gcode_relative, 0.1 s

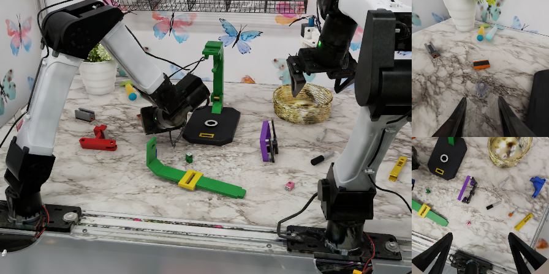R 247 -252 213, 37 14 -92, 35 -94 -1, 93. L 393 138 41, 75 44 -49, 50 -86 0, 48. Camera -722 -154 617, 87 12 -48, 14 -99 0

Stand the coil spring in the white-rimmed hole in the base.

T2 G91 G1 X2.0 Y1.6 Z-1.4 A0.0 B0.1 C-0.2 S47.5
